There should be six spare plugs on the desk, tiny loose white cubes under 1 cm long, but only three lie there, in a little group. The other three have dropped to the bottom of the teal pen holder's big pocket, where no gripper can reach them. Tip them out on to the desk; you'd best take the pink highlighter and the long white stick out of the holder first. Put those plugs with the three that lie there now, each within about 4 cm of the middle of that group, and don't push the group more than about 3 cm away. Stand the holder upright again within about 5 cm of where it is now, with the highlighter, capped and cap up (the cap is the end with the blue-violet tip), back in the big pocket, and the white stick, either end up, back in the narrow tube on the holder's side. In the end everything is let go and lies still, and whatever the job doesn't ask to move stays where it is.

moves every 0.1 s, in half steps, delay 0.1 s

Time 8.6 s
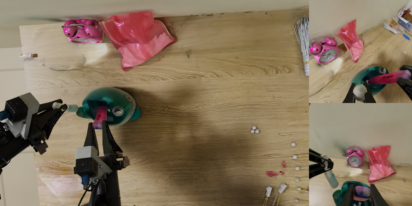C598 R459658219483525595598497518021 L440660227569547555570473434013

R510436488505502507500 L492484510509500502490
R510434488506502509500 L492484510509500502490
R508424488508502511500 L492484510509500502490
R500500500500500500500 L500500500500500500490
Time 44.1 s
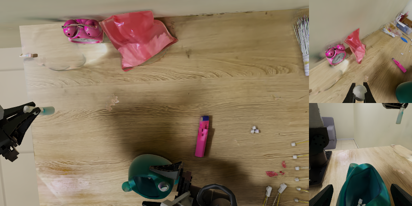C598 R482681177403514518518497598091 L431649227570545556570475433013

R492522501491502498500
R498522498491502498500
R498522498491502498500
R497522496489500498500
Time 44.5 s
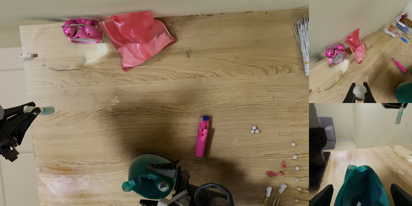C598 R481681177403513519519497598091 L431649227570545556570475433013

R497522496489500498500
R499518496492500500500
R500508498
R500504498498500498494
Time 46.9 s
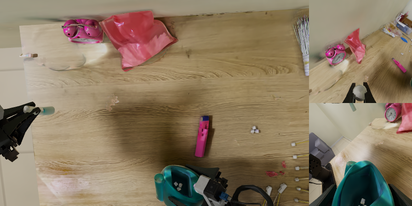C598 R502673182413535535549551571081 L431649227570545556570475433013

R557452534470528512500
R557456534470526512500
R559464532470526512500
R557468532470526512500
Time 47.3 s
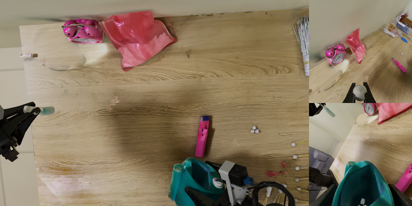C598 R513673186419544540559566547081 L431649227570545556570475433013

R555472530470524512500
R555476530470524512500
R555488530469524510500
R555502530465522511500
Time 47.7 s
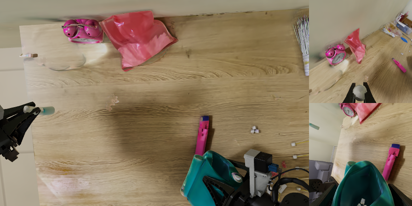C598 R523674189426552542564574521081 L431649227570545556570475433013

R557510530465524511500
R557510532465524511500
R557510530465524511500
R557512534465524511500
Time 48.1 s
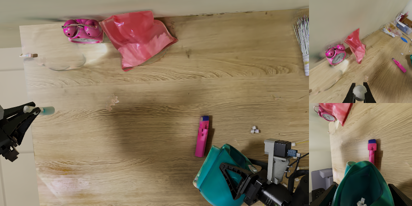C598 R533680192431562539564576492081 L431649227570545556570475433013

R559514533467526508500
R557514532469526508500
R542504527479518506500
R529504525483514509500
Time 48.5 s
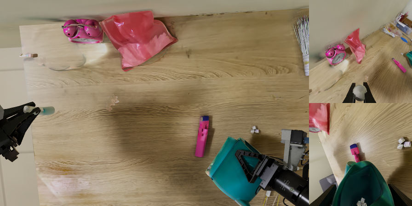C598 R542685195435569533560573466081 L431649227570545556570475433013

R523506522482510512500
R517502517488508512500
R511502516490504514500
R507498517489502518500
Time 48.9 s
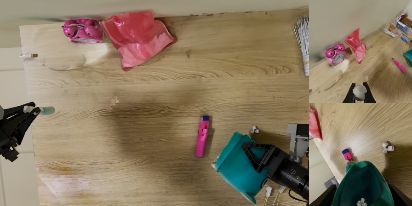C598 R545689196436571528557569455081 L431649227570545556570475433013

R503494516493502518500
R501494516496500521500
R499490515494500522500
R499488516496500521500
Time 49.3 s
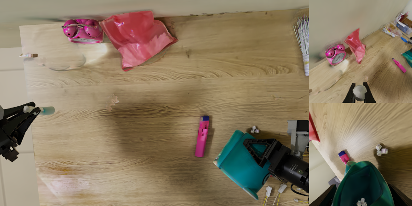C598 R546691197433571523553567448081 L431649227570545556570475433013

R501488514496500521500
R501486516494500523500
R503486518491500526500
R501486518491498526500
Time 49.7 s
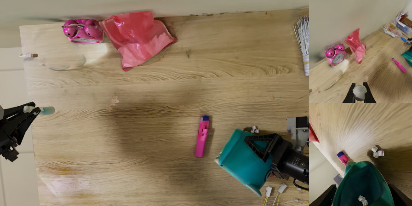C598 R547693197429569518549565442081 L431649227570545556570475433013

R502480520493500526500
R502478522495500527500
R502478520500500522500
R501480518505500517500
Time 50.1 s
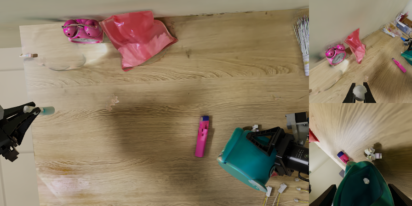C598 R547693199424564510544562435081 L431649227570545556570475433013

R498480513509502515500
R498480513509502513500
R498480511507502513500
R498480509507502513500
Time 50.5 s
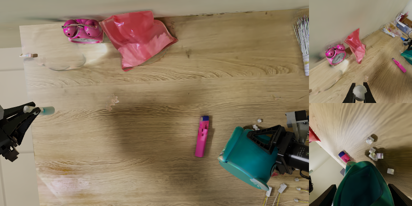C598 R547693199423563510543563435081 L431649227570545556570475433013

R500484510506502511500
R499488506503502507500
R499494504
hold
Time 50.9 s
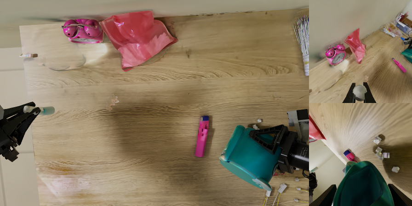C598 R547691200420559513540567437081 L431649227570545556570475433013

hold
hold
hold
R498476500510496498500
R496452501522492498500
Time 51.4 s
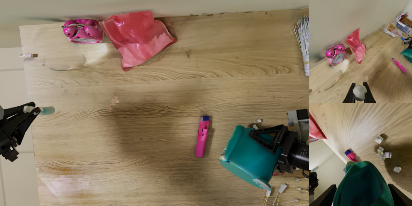C598 R547690200420558513539567437081 L431649227570545556570475433013

R477438508538486497500
R458424514550482497500
R436426516556480495500
R413442504551478499500
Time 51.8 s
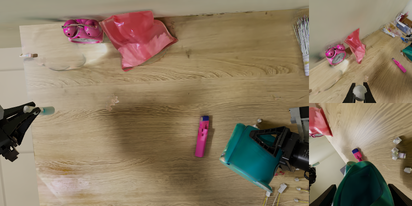C598 R545684204420557519543576452081 L431649227570545556570475433013

R408458497545478500500
R411464493538482499500
R413464494536484499500
R414460496536484499500
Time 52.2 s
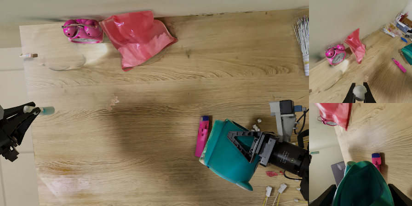C598 R532679208418552525549585483081 L431649227570545556570475433013

R416464498538484499500
R418468497538486497500
R420472497538486497500
R420476499540488494500
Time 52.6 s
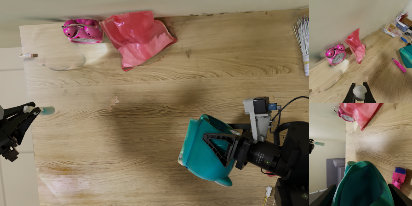C598 R518675211415545527549586511081 L431649227570545556570475433013

R423478502542490494500
R425486504542490494500
R426494506539490493500
R426506508539490493500
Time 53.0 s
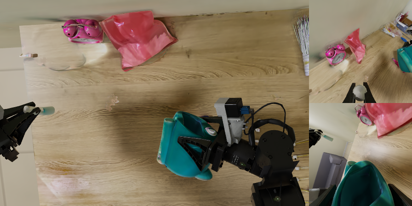C598 R504669213412537529546580538081 L431649227570545556570475433013

R425520512539490491500
R426522516543492490500
R426518520545492491500
R424508527549492493500
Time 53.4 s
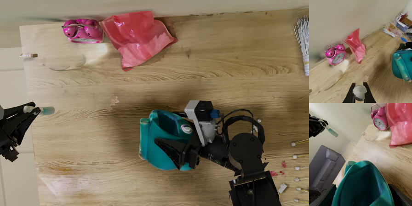C598 R491672214409532528542569558081 L431649227570545556570475433013

R422504531553490492500
R420502531556490493500
R420502531556490493500
R420504529556492493500
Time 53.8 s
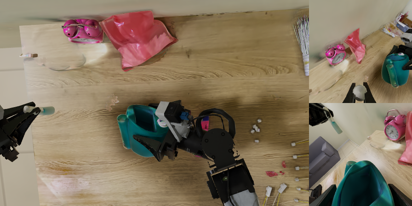C598 R479675217407527525536552577081 L431649227570545556570475433013

R418504530556492495500
R418502530558492495500
R418504530558492495500
R418502530558492497500
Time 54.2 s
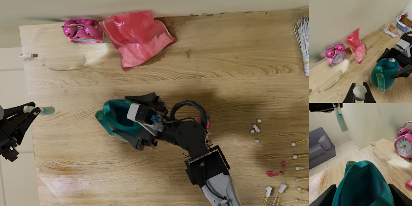C598 R466678221405522522528530591081 L431649227570545556570475433013

R430510526553494498500
R441518523544496498500
R465524517530502498500
R478520514522504500500
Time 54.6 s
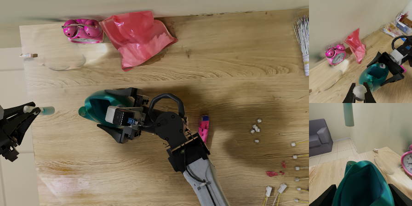C598 R455683223403518518520509598081 L431649227570545556570475433013

R488510510512508500500
R491508508508508500500
R491506508504508499500
R491506506504508499500
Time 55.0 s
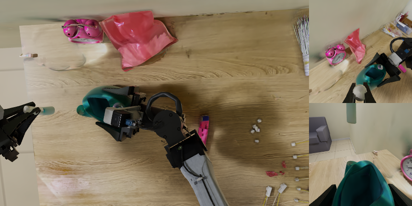C598 R454684224403516518519503598081 L431649227570545556570475433013

R493506505502508500500
R493506505502508500500
R493506505502508498500
R495504505500506498500
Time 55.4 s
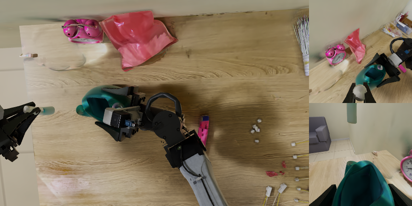C598 R454684224403516519519501598081 L431649227570545556570475433013

R499504504500504498514
R501504504498504500512
R500504502498502500508
hold
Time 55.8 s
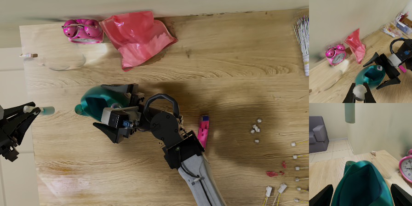C598 R453684225404516521522501598092 L431649227570545556570475433013

hold
hold
R519492492 L514516508
R539482489 L525532516501502504490
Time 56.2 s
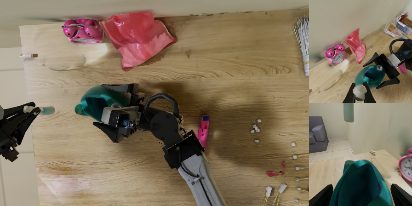C598 R453684225404516522522501597092 L431649228569544557570476433013

R554478484 L535548503
R558460485 L539548491491500498490
R555434491507498505500 L532538486491498498490
R539428493511496506500 L522520488494498499490
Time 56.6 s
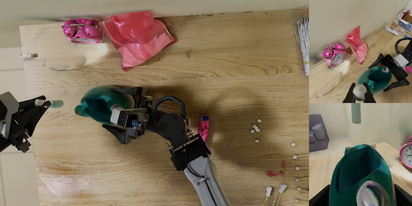C598 R459688223405520522523505597092 L434656229569544557570477432013

R533436490509496504500 L517508491
R530448488509496502500 L511502494
R532452488507496503500 L511500494
R535452489509498502500 L509500494
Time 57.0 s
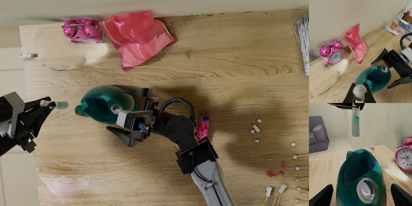C598 R462684222404519522523505597092 L435658229569545556570475433013

R535452489509498502500 L509500494
R533452490509496502500 L507500497
R529452490509496502500 L504502497
R525454491509496502500
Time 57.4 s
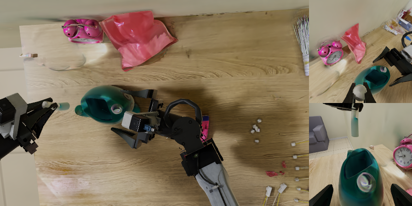C598 R465683222404519522523505597092 L436658228569545556570476433013

R520458490509496502500
R519462490507496503500
R517464491507498503500
R517462493507498503500
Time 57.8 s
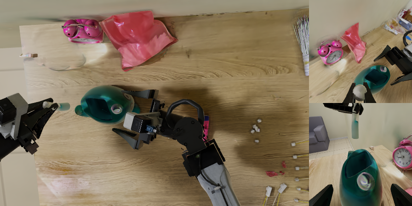C598 R465682222404518522523505597092 L436658228569546556570476433013

R517462493507498503500
R513462495509498502500
R507474497506498501500
R503494495
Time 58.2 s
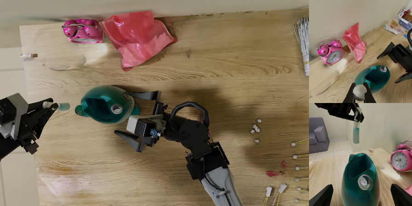C598 R467678221404516522523502597092 L436658228569546556570476433013

R501506496
R502510498
R500506502
hold
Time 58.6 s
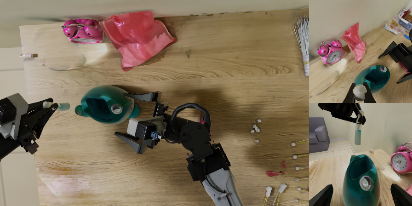C598 R467677221404517521522501598092 L436658228569546556570476433013

hold
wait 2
L509508494
L517514491
L519514490
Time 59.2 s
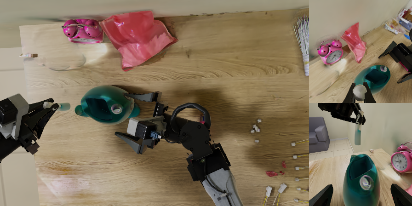C598 R467677221404517521522501598092 L437659228569545556570477433013

L515512493
L511514496
L509514496
L509516496
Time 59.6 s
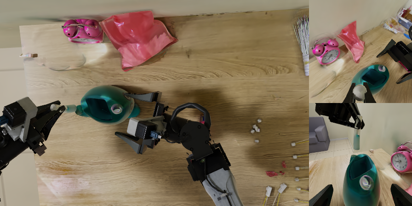C598 R467677221404517521522501598092 L440661226569545556570477433013

L507516497
L506516497
L504510497
L502504500
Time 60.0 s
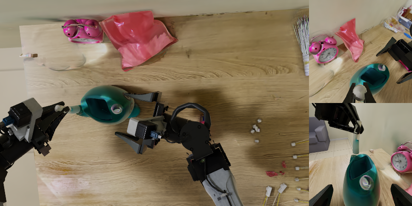C598 R467677221404517521522501598092 L441663225569545556570476433013

hold
hold
L500506502
L500510500
L502514500
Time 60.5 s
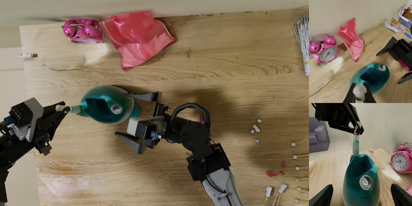C598 R467677221404517521522501598092 L441664226569545556570476433013

L502514498
L502516498
L502516498
L504518497
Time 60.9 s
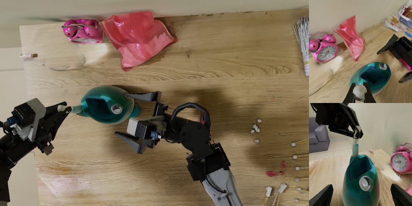C598 R467677221404517521522501598092 L441666225569545556570476433013

L504520497
L504516497
L502516498
L502518500
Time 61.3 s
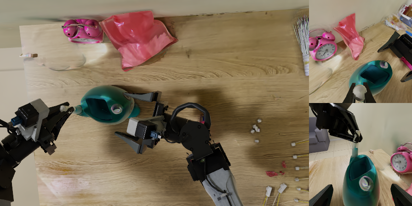C598 R467677221404517521522501598092 L442668225569545557570477433013

L502516498
L504518497
L504520497
L504520497
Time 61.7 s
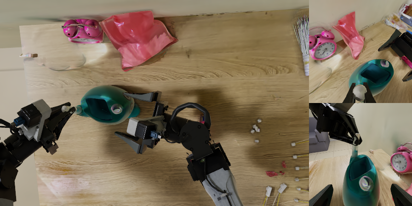C598 R467677221404517521522501598092 L442670224569545557570477433013

L504520497
L502520498
L502520498
L502516500
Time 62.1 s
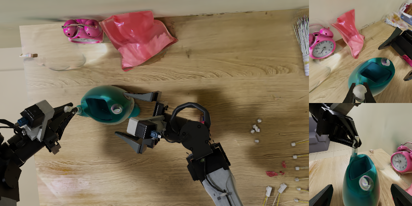C598 R467677221404517521522501598092 L442672224569545557570477433013

L500512500
L500510500
L500510500
L500510500
L500510500
L500510500
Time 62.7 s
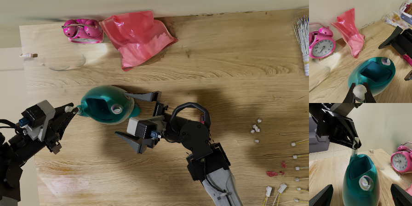C598 R467677221404517521522501598092 L443673224569545557570477433013

L500506500
hold
hold
hold
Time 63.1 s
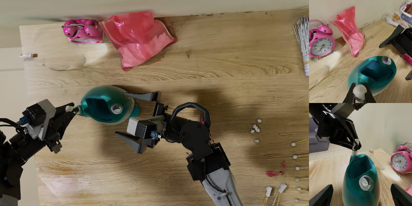C598 R467677221404517521522501598092 L443674224569546556570476433013

L500500500500500500536
L500500500500500500536
L500500500500500500524
hold
hold
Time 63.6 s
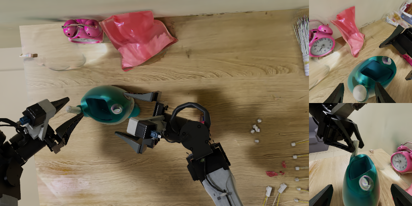C598 R467677221404517521522501598092 L443674224569546556570476433048

hold
R527488493497502494500 L493494495
R552474486492504489500 L488488490
R554462486498504490500 L486486492
R561432480504504491500 L479476498509500504500
R566428471504504487500 L473470499511500504500
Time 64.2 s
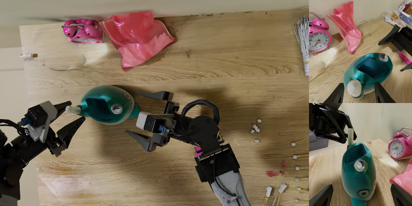C598 R475680221406526523526509596092 L443675221570547554570471435048

R577438467501504482500 L472462501513500506500
R584448472499506476494 L458450496518502507500
R587460473499508472494 L450442485517502505500
R561468480506506478492 L454446493522502508500
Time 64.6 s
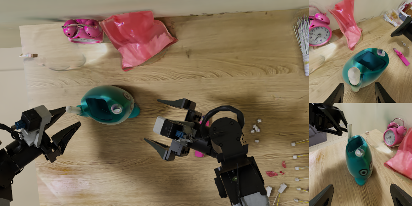C598 R488676217412541523532516594088 L440673217570549552570467437048

R557472487508506476488 L447444490526506509500
R562484484500508469488 L441442477522506508500
R549476493504506477493 L445450488524504510500
R552464506510508476488 L445452490529506513500
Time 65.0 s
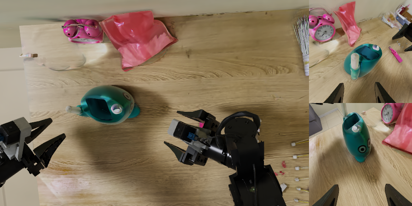C598 R499680212421558521539520590073 L433668212570548553570466438048

R561466501505508471489 L443450480524506510500
R575476496499510464488 L449458489524504510500
R580480501501512461490 L464472505527506515500
R580486501501512461488 L483480507521504512500
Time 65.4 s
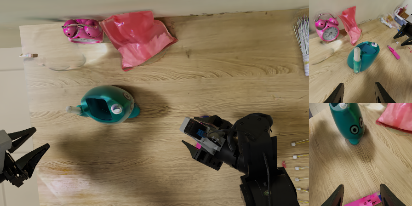C598 R510682210434573518547522586056 L426663208570547553570468436048

R582490501498512460488 L487480507516502507500
R586496500496512458488 L487482507513500506500
R586502502496512458488 L487482509511500504500
R586514500492512457488 L489484508509498502500
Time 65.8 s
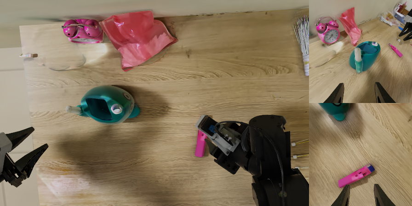C598 R523684208453587514557518580037 L425663208570547554569474433048

R587526496487514456488 L493488505
R561522499492510467492 L496494503
R562528496490510467488 L498496500
R566528494487510466489
